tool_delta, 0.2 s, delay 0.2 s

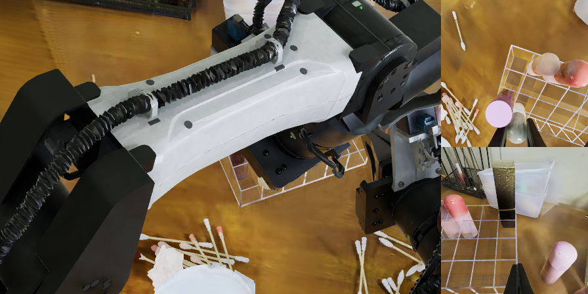R 153 719 444, -34 26 90, 93 -1 36, 1. L 46 685 414, -27 91 32, 77 1 63, 21. Camera 765, 0 86 52, 100 0 0

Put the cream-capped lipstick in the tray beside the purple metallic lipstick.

R497499500500498501499 L495502507502500502489
